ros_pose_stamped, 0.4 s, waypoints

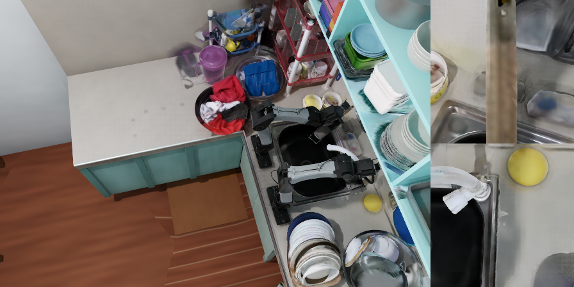R 283 -196 463, 48 1 -88, 3 -100 0, 92. L 382 160 357, 77 24 -59, 30 -95 0, 16. Camera -430 -580 1964, 10 42 -90, 97 -23 0
right_pose: {position: {x: 0.2828, y: -0.1965, z: 0.4629}, orientation: {x: -0.969, y: -0.012, z: -0.246, w: 0.002}}
right_gripper: {position: 0.0922}
left_pose: {position: {x: 0.3822, y: 0.1604, z: 0.3569}, orientation: {x: -0.882, y: -0.135, z: -0.446, w: 0.068}}
left_gripper: {position: 0.0157}

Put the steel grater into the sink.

right_pose: {position: {x: 0.2828, y: -0.1964, z: 0.4631}, orientation: {x: -0.969, y: -0.012, z: -0.247, w: 0.002}}
left_pose: {position: {x: 0.3435, y: 0.1645, z: 0.1990}, orientation: {x: -0.904, y: -0.344, z: -0.243, w: 0.070}}
left_gripper: {position: 0.0000}
